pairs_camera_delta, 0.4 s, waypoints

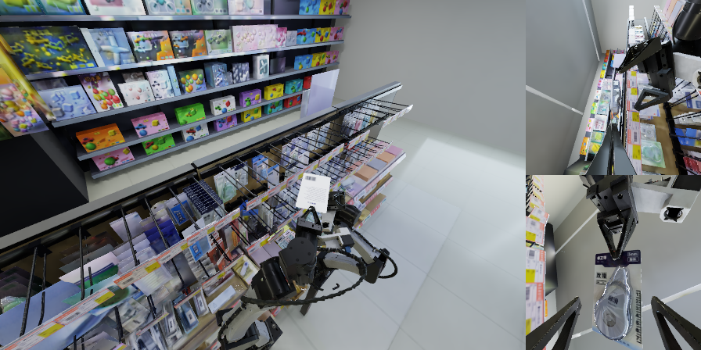R 188 81 636, -58 -21 -78, 81 -12 -57, 92. L 144 104 563, 30 -70 65, 7 69 72, 2. Camera 1082, 0 -77 -64

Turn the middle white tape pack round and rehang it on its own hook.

R: position x=-11 y=-20 z=-3 rotation rx=-2.5 ry=+0.0 rz=-0.3 grip=+1 | L: position x=+0 y=+0 z=+0 grip=-2
